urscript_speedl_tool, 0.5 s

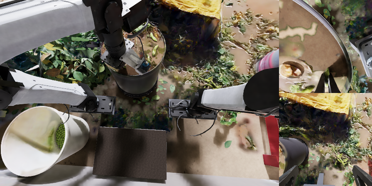R 281 250 353, 0 89 46, 100 2 -3, 95. L -78 415 231, 0 100 1, -54 1 -84, 8. Camera 745, -2 96 27, 100 3 0

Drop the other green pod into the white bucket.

speedl(in_tool([0.000, 0.000, 0.000, 0.00, 0.00, 0.00]), a=5) # right
rq_move(0) # right
speedl(in_tool([-0.001, 0.001, -0.082, -0.01, -0.01, 0.01]), a=5) # left
rq_move(236) # left
